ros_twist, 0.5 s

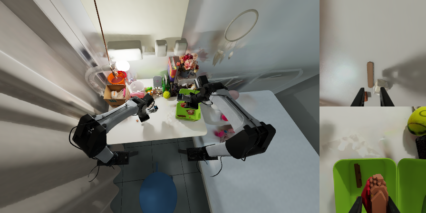R 323 -205 147, 11 33 -94, 98 -21 4, 32. L 268 102 49, -1 1 -100, -91 -42 0, 22. Camera 51 2 730, 41 -3 -91, -4 -100 2

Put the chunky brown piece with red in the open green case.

right_twist: {linear: {x: -0.001, y: -0.002, z: -0.098}, angular: {x: -0.02, y: 0.02, z: -0.10}}
right_gripper: {position: 0.000}
left_twist: {linear: {x: -0.001, y: -0.001, z: -0.049}, angular: {x: 0.00, y: 0.00, z: 0.00}}
left_gripper: {position: 0.023}
